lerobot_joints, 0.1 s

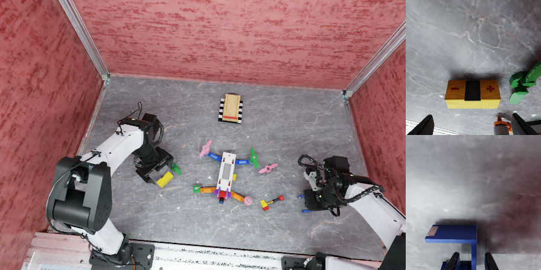R joints -5 83 41 -47 0 -14, 210 -323 20, 0 0 -100, 16 -99 0, 24. L joints -8 104 68 -65 18 -58, 262 216 55, -22 -26 -94, 78 -63 -1, 75. Camera 25 54 827, 47 3 -88, 8 -100 1
{"right_j1.pos": -4.9, "right_j2.pos": 83.4, "right_j3.pos": 40.5, "right_j4.pos": -47.1, "right_j5.pos": -0.4, "right_j6.pos": -14.5, "right_grip.pos": 25, "left_j1.pos": -8.3, "left_j2.pos": 103.6, "left_j3.pos": 68.0, "left_j4.pos": -65.4, "left_j5.pos": 17.6, "left_j6.pos": -57.6, "left_grip.pos": 78}

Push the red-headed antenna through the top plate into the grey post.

{"right_j1.pos": -4.8, "right_j2.pos": 80.2, "right_j3.pos": 45.2, "right_j4.pos": -55.9, "right_j5.pos": -0.3, "right_j6.pos": -11.2, "right_grip.pos": 27, "left_j1.pos": -8.3, "left_j2.pos": 103.6, "left_j3.pos": 68.0, "left_j4.pos": -65.4, "left_j5.pos": 17.6, "left_j6.pos": -57.6, "left_grip.pos": 79}
